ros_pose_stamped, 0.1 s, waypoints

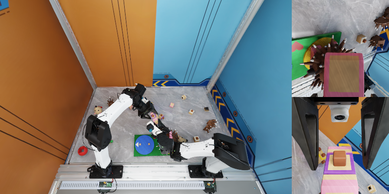R 251 -12 194, 98 19 -8, 20 -74 64, 31. L 286 13 213, -14 -68 -72, 21 -73 64, 56. Camera -124 56 884, 65 0 -76, 0 -100 -1
right_pose: {position: {x: 0.2506, y: -0.0122, z: 0.1937}, orientation: {x: 0.663, y: 0.318, z: 0.656, w: 0.172}}
right_gripper: {position: 0.0309}
left_pose: {position: {x: 0.2862, y: 0.0126, z: 0.2127}, orientation: {x: 0.925, y: 0.073, z: -0.106, w: 0.357}}
left_gripper: {position: 0.0558}

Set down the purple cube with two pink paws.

right_pose: {position: {x: 0.2502, y: -0.0129, z: 0.1901}, orientation: {x: 0.666, y: 0.322, z: 0.650, w: 0.174}}
right_gripper: {position: 0.0000}
left_pose: {position: {x: 0.2868, y: 0.0067, z: 0.2033}, orientation: {x: 0.927, y: 0.075, z: -0.098, w: 0.354}}
left_gripper: {position: 0.0553}
